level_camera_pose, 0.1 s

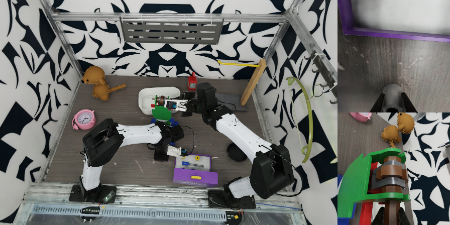R 20 664 515, -74 43 52, 10 -70 71, 16. L -32 903 353, -3 100 -2, -8 -2 -100, 21. Camera 925, 0 82 57, 100 0 0
R505666379426543552510430571016 L492726338497600498492498400021

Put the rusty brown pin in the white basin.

R505666379426542552510430571000 L493727339498600500491500400000
